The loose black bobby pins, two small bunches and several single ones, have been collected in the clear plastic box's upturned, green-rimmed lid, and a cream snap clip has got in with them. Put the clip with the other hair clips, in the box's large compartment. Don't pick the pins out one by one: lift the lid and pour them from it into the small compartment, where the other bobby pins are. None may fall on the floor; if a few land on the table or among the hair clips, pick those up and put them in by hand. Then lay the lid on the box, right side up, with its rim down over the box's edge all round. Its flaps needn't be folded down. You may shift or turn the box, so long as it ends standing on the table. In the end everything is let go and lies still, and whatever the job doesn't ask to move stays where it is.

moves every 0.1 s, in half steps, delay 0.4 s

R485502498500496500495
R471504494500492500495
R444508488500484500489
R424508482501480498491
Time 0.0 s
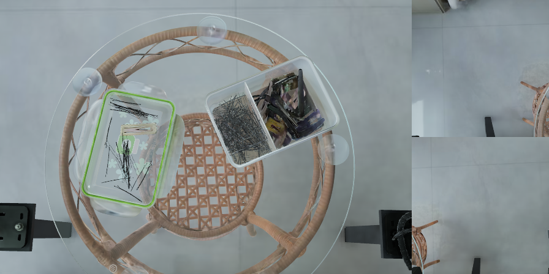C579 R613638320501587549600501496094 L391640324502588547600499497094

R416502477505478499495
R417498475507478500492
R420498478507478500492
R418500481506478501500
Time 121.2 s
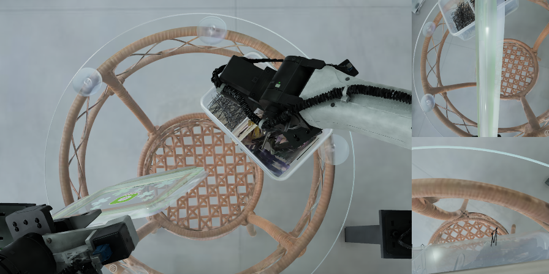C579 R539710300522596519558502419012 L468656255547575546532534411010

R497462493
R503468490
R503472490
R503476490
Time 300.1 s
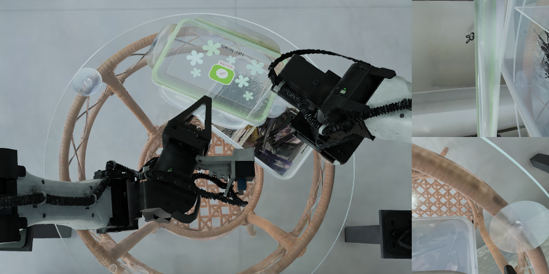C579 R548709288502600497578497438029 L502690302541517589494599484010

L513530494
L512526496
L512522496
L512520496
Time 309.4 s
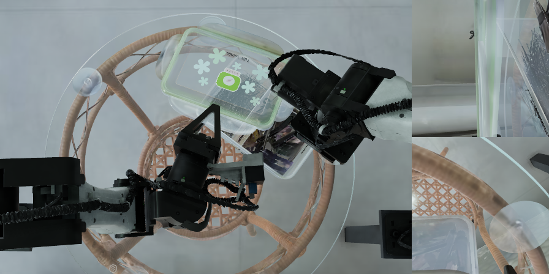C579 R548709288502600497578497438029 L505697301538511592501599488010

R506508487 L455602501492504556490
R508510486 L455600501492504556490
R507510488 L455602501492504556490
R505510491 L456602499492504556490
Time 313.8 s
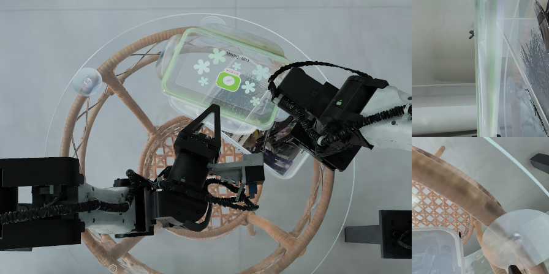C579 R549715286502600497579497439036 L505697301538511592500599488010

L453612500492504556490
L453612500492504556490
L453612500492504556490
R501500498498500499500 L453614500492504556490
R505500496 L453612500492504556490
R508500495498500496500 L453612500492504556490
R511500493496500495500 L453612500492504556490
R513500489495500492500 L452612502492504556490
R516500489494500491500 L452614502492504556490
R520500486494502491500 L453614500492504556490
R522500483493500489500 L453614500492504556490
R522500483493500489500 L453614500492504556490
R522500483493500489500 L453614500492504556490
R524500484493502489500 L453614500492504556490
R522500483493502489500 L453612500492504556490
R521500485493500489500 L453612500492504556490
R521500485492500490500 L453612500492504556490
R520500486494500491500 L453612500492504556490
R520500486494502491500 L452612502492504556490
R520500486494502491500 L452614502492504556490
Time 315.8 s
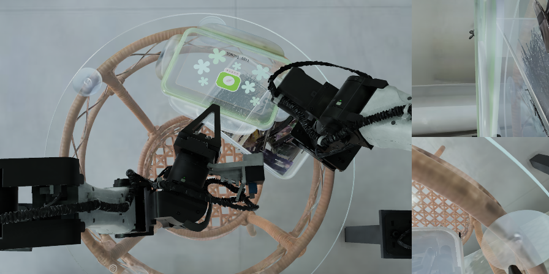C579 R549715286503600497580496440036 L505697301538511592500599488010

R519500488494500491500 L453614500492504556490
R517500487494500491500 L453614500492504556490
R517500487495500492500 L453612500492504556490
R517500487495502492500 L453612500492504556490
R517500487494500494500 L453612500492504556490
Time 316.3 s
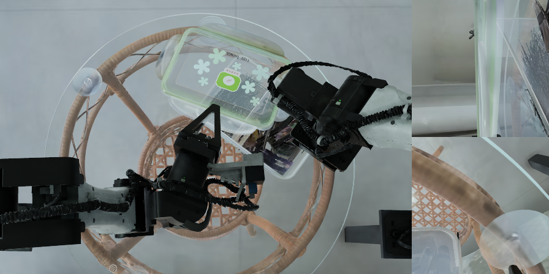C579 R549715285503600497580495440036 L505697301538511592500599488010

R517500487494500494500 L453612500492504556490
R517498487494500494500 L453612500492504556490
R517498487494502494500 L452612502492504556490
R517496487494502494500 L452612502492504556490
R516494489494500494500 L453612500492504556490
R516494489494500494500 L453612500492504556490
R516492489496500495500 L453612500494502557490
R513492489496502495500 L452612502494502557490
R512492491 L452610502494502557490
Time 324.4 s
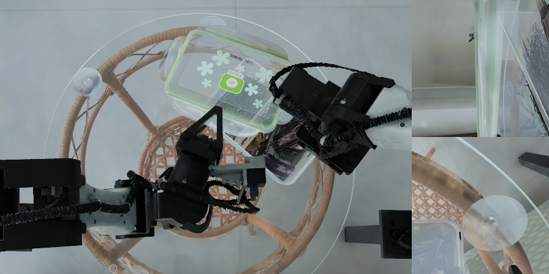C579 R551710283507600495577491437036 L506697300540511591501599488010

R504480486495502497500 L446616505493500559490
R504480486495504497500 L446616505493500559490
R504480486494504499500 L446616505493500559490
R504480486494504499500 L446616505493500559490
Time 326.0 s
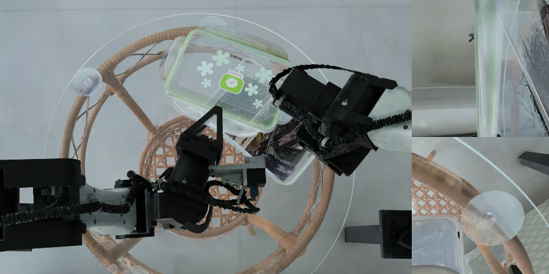C579 R551709283507600496575492435036 L506697300540511591501599488010

R502480485492504498500 L446616505493500559490
R503480483492504498500 L446616505493500559490
R499480486494502499500 L446616505493500559490
R501482487494502499500 L446616505493500559490
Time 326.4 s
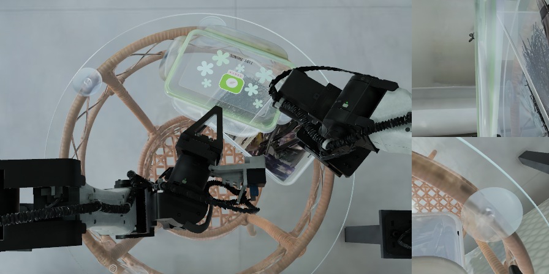C579 R551708282507600496575492434036 L506697300540511591501599488010

R500484488493502500500 L446616505493500559490
R499486490495502501500 L446616505493500559490
R499486490493502500500 L446616505494500560490
R501488491 L446616505494500560490
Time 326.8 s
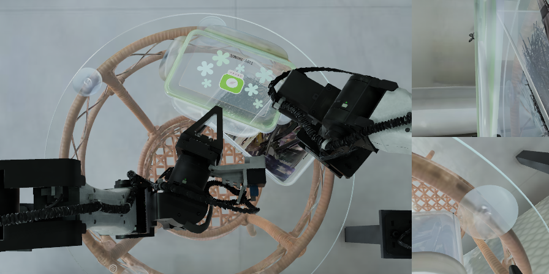C579 R551707282508600495574491434036 L506697300540511591501599487010

R500492493 L446616505493500559490
R501496494 L446616505493500559490
L446616505493500559490
L446616505494500560490
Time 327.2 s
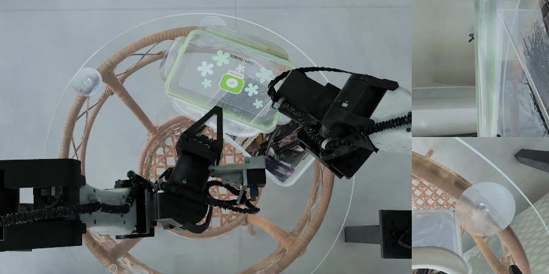C579 R551706281508599494574490433036 L506697300540511591501599487010

L446616505494500560490
L446616505494500560490
R498500503503500502500 L446616505493500559490
R493498508506502506500 L446614505493500559490
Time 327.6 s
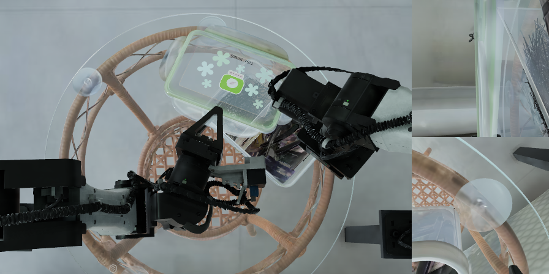C579 R551705281508599493574489433036 L506697300540511591501599487010

R491486511508504510500 L446614505494500560490
R487478513510504511500 L446614505494500560490
R486468515508504510500 L445614506494500560490
R484458516509502508500 L445614506494500560490
R471464520508502507500 L445614506494500560490
R462476524508502507500 L445616506494500560490
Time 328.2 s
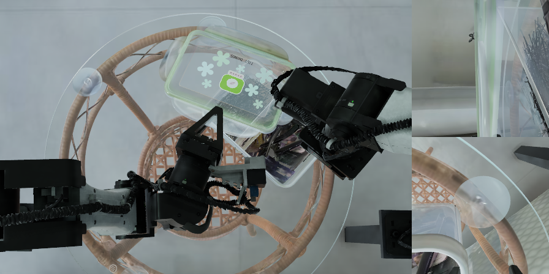C579 R551703280506600494573491433036 L506697300540511591501599487010

R455490529509502508500 L445616506494500560490
R455502529509502508500 L445614506494500560490
R453512528508502507493 L445614506494500560490
R452516529508502507493 L445614506494500560490
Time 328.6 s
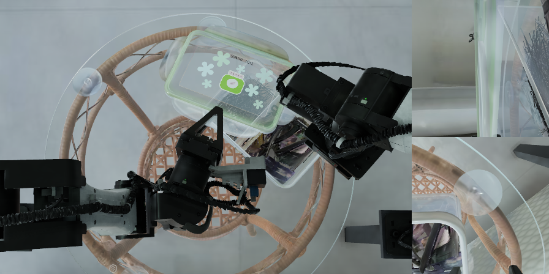C579 R551697280506600493573491432036 L506697300540511591501599487010

R449518530508500510500 L445614506494500560490
R446516531510500511500 L445614506494500560490
R446516531510500511500 L445614506494500560490
R449516530510500511500 L445614506494500560490
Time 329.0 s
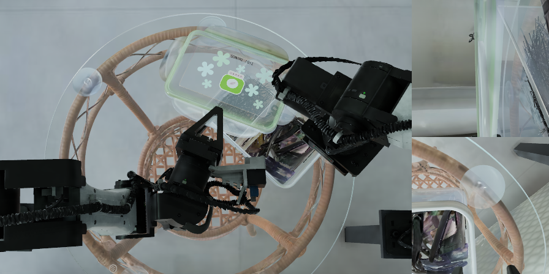C579 R549694281506600493572491431032 L506697300540511591501599487010

R455516529510500511500 L445614506494500560490
R458518526510500511500 L445616506494500560490
R458518526510500511500 L445616506494500560490
R458518526510500511500 L445614506494500560490
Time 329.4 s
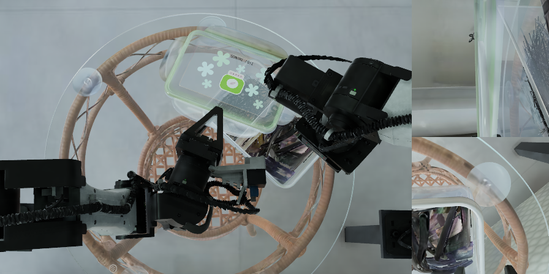C579 R547695282506600493571491431030 L506697300540511591501599487010

R458518526510500511500 L445614506494500560490
R460514527510500511500 L445614506494500560490
R462508528511500513500 L445614506494500560490
R466502526511500513500 L445614506494500560490
R474502519510500511500 L445614506494500560490
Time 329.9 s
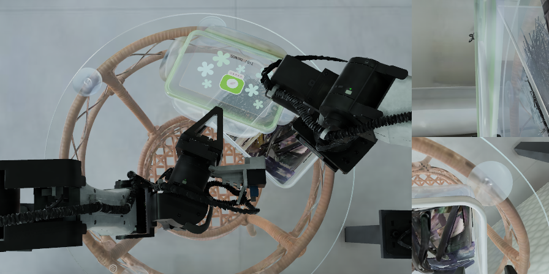C579 R547695282507599493571490430030 L506697300540511591501599487010

R484502516508500507500 L445614506494500560490
R491502511504500505500 L445614506494500560490
R497502505 L445614506494500560490
L445614506494500560490
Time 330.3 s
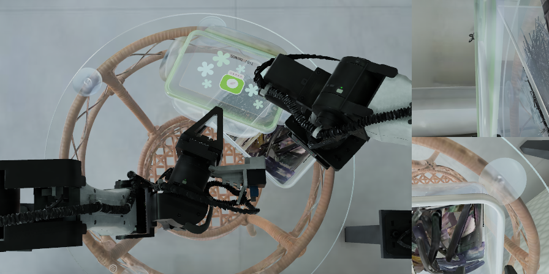C579 R544696283505600494571493430030 L506697300540511591501599487010

L445614506494500560490
R504502500 L445614506494500560490
R504502500 L445614506494500560490
R505502499 L445614506494500560490
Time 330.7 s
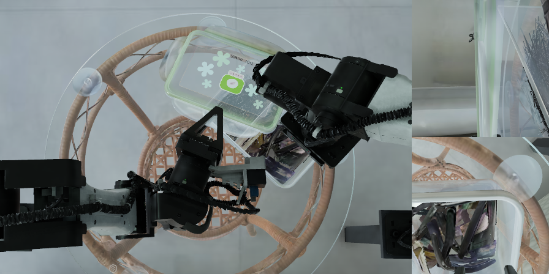C579 R541697285501600497571497430030 L506697300540511591501599487010

R504500498 L445614506494500560490
R504500498 L445614506494500560490
R504500498 L445614506494500560490
R504500498 L445616506494500560490
R504500498 L445614506494500560490
L445614506494500560490
R504500498 L445614506494500560490
L442614507494500560490
L439614508494500560490
L435612510494500560490
L430612512493500559490
L426608514494500557490
L422608516494500557490
L419606519494500560490
L416604519494498560490
L414602523494496560490
L411602523494494560490
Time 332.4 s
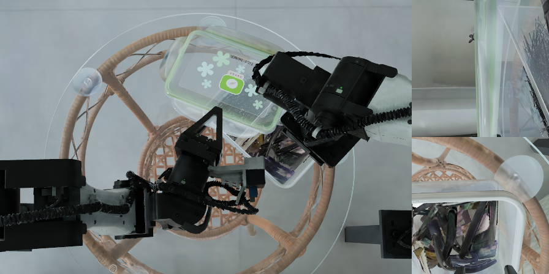C579 R541697285501600497571497430030 L506697300541511591502599487010

L416602524493494559490
L414602523494492557490
L414600523494492557490
L414600523494492557490
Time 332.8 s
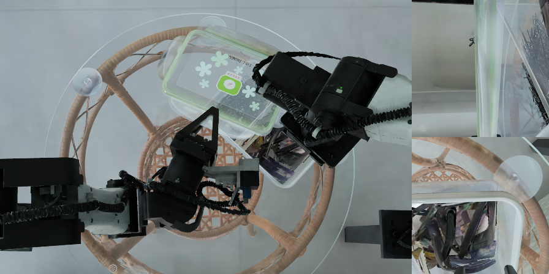C579 R542697285502600497571497430030 L505697300543511590501599488010

L414600523494492557490
L419602521494492557490
L423602519494492557490
L426604518494490557490
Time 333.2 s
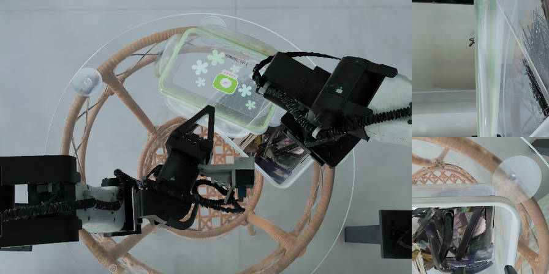C579 R542697285502600497571497430030 L503697300544511589500599488010

L429604518494490557490
L429604518494490557490
L429606518494490557490
L429606518494490557490
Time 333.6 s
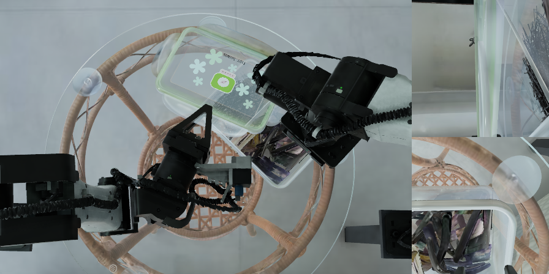C579 R542697285502600497571496430030 L502697301544511589500599488010

L429608518494490557490
L429608518494490557490
L427610517494490557490
L427610517494490557490
L427610517494490557490
L427612517494490557490
L427612517494490557490
L426612518494490557490
L427612517494490557490
L427612517494490557490
L427612517494490557490
R506502490502496501495 L430600519494490557490
R514504480503494502495 L433588518494490557490
R514504480505494503495 L435576519494490557490
R504496486506494509500 L438566518494490557490
R492496498508494510500 L439556519494492557490
R486500503508496510500 L442550519495492558490
R481500508508498510500 L443554517496492553490
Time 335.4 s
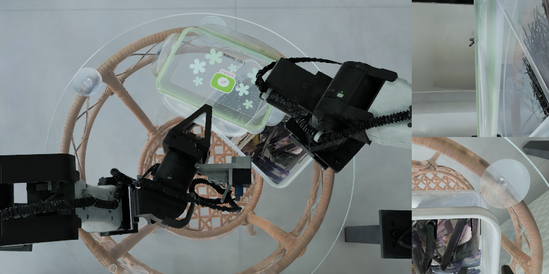C579 R545699282505600495572493431025 L502697301544511589500599488010

R479504511508498510500 L447550515497492552490
R479506511508498510500 L450546514497494547490
R479510511506498509500 L451542515497494547490
R479512511506498509500 L454542514498494546490
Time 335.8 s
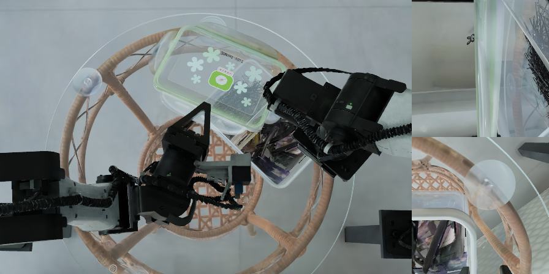C579 R547699280505600495573493432023 L501696301543514589496599486010

R479518511506498509500 L454544514498494543490
R479524511506498509500 L457546514499494541490
R479530511506498509500 L457546514499494541490
R480528509505498508500 L457546514499494541490
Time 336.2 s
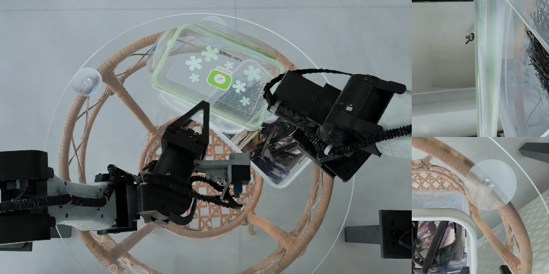C579 R547700280505600495573493432023 L501695302542516589493599486010

R482528510506498506500 L457546514499494541490
R482528510504498505500 L457546514497494540490
R482528510504498505500 L459548513498494538490
R482528510504498505500 L462550510499496537490
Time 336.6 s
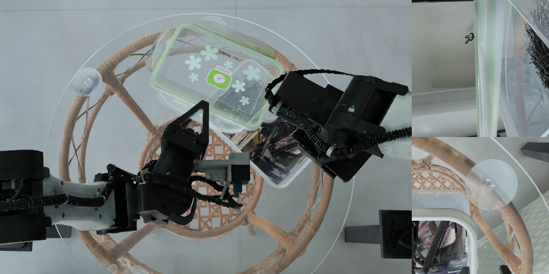C579 R547700280504600496573495432023 L501695302542516589492599486010

R482528510504498505500 L465550504497496536490
R483528509504498505500 L466550503497498536490
R482528510504498505500 L466550503497498536490
R482528510504498505500 L466550503498498534490
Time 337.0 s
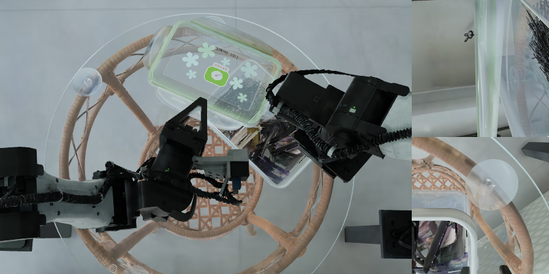C579 R547700280503600496573495432023 L500694303540517590491599486010

R483528509504498505500 L466550503498498534490
R483512509504498505500 L468540502498498534490
R483496509504498505500 L470530503498498534490
R483484509504498505500 L471522501498498534490
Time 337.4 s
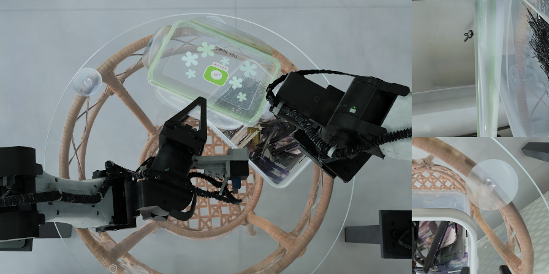C579 R547700280503600496573495432023 L499694303540517590490598485010

R482470510504498505500 L474514501498498534490
R482470510504498505500 L478512501499498529490
R483474509504498505500 L480510502498498527490
R487482506504498505500 L485508502500498523490
R487484506 L487508502499498521490
R486484508504500505500 L487510502499498521490
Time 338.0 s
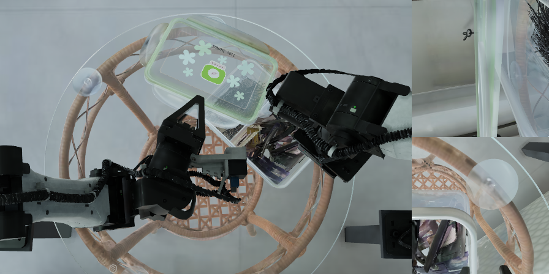C579 R547699280503600497573495432023 L498693303539519590486598485010

R486484508504498505500 L490512501500498519490
R486486508504500505500 L490512501499498518490
R491490504 L490514501500498516490
R495494501 L490514501500498516490
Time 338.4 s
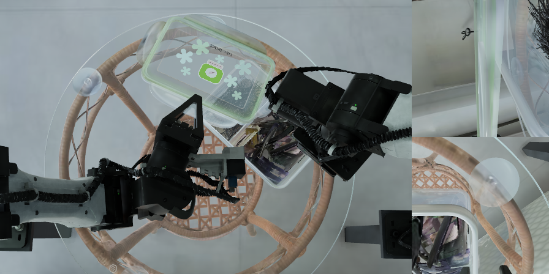C579 R547698280503600497573495432023 L498692303538521590483597485010

L490514501500500516490
R499496502 L490514501499500513490
L491516499499500513490
L493516500500500512490
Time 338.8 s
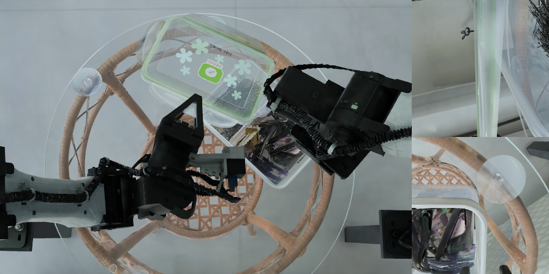C579 R545696281501600498574498433023 L498691303538521590482597485010

L493516500500500512490
L493518500498500511490
L493518500498500511490
L493518500498500511490
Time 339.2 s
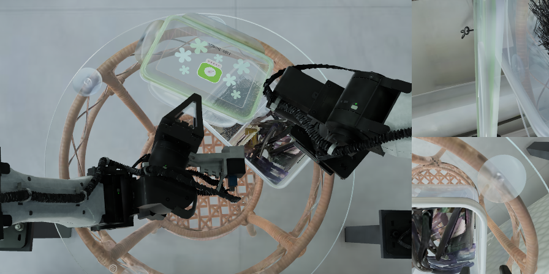C579 R545696281501600498574498433023 L497691303537522590481597485010

L494518499499502509490
L494518499499502509490
R497508501 L494510499499502509490
R497514501 L494502499499502509490
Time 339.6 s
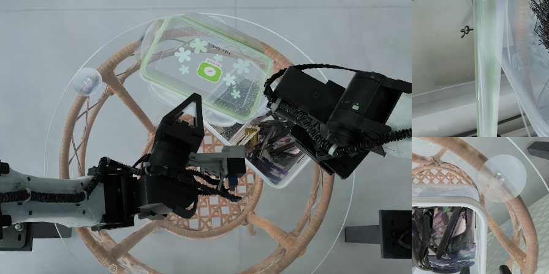C579 R545696281501600498574498433023 L497691304536522591480597485010

R497520501 L494494499499502509490
R495526501 L496490500499502509490
R495528501 L498492499499502506490
R497532501 L500488500
R498538499 L503484499
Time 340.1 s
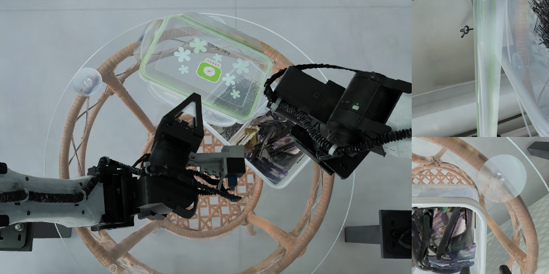C579 R545696281501600498574498433023 L497690304536522591479597485010

R499540497 L505482499
R498540499 L507484500
R498542499 L507488500
R498540499 L508488498501502494490
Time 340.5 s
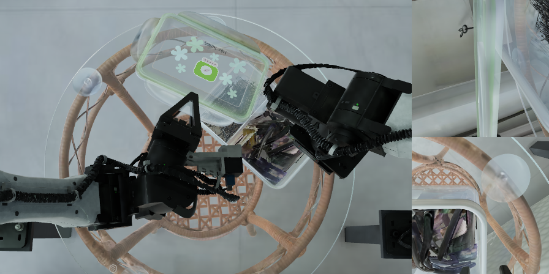C579 R544696281500600499574499433023 L496689304535524591475596484010

R498536499 L508488498501502494490
R498532499 L507488500500502493490
R501532498 L507490500500502493490
R501532498 L507490500500502493490
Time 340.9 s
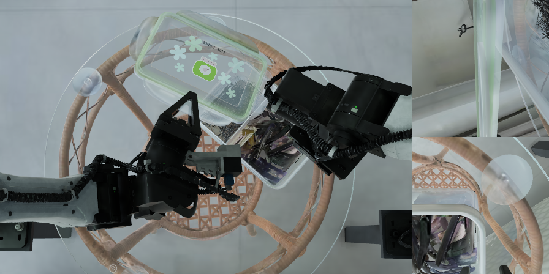C579 R544698281499600499574500433023 L495689304535525591473595484010

R502532497 L508490498500502493490
R502526497 L507490500500502493490
R498514499 L507490500500502493490
R497504501 L507490500500502493490
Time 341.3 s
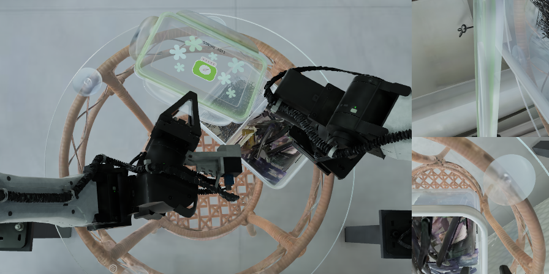C579 R544699282499600500574500433023 L495689304535525591473595484010

L507490500500500493490
L507490500500500493490
L505492499500500493490
L505492499499500495490
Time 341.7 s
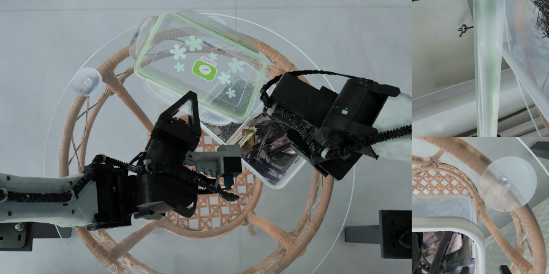C579 R544702281501600499574498433023 L495688304535525591473595485010

L505494499
L505494499
L504492500
L504492500
L504494500
L503494499
L503494499
L503496499
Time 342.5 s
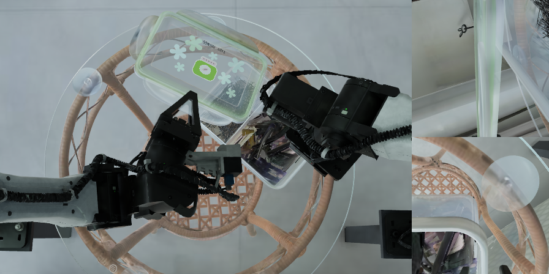C579 R544702281500600499574499432023 L496688304535525591472595485010

L503494499
L503494499
L503494499
L503496499
